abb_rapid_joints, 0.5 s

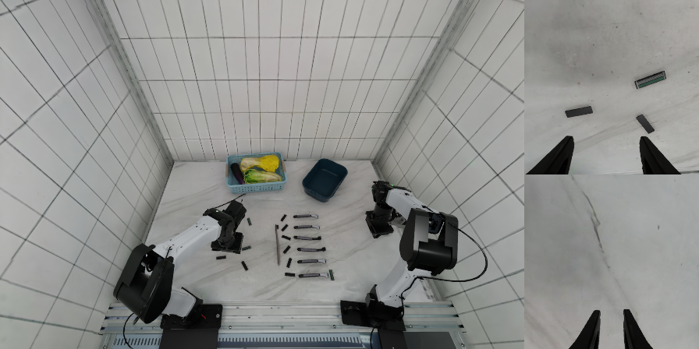R joints -7 103 69 -61 10 75, 280 -397 51, -13 -14 -98, -99 -4 14, 22. L joints -30 82 52 -56 -2 -22, 213 189 75, 7 -1 -100, -13 -99 0, 57. Camera -118 61 892, 65 0 -76, 0 -100 -1
T_ROB_R: MoveAbsJ [-6.8,103.1,68.9,-61.3,9.7,74.9], vmax, fine, tool0;
T_ROB_R: g_MoveTo 21.9;
T_ROB_L: MoveAbsJ [-29.5,82.2,51.9,-55.8,-1.7,-22.1], vmax, fine, tool0;
T_ROB_L: g_MoveTo 56.7;

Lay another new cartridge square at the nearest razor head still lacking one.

T_ROB_R: g_MoveTo 21.6;
T_ROB_L: MoveAbsJ [-25.0,74.5,43.3,-52.6,-2.4,-27.1], vmax, fine, tool0;
